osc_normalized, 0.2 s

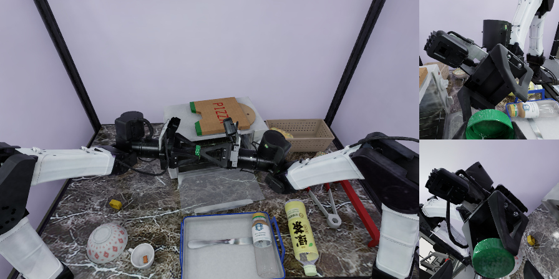R 286 37 241, 9 99 13, 66 4 -75, 63. L 292 62 240, -7 -99 -8, -100 7 -1, 38. Camera -159 22 684, 75 0 -66, -2 -100 -2

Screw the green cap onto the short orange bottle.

[0.004, 0.026, 0.011, 0.007, -0.004, 0.004, -0.32, 0.000, 0.000, 0.000, 0.000, 0.000, 0.000, 1.00]
